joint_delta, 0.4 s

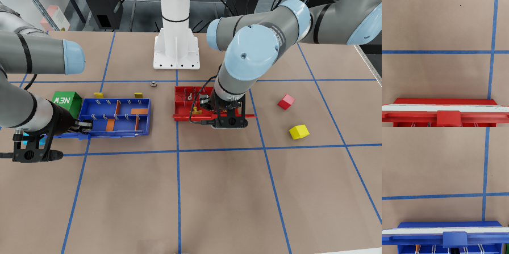R joints 59 -48 89 -117 134 34, 583 -294 224, -22 0 -97, -3 -100 1, 0. L joints -48 -143 -89 -64 -130 -45, 523 132 226, -21 1 -98, -3 -100 0, 0. Camera 803 7 704, -41 7 -91, 5 100 5

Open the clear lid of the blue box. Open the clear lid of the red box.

R512545405492523449499 L481462594502464547499
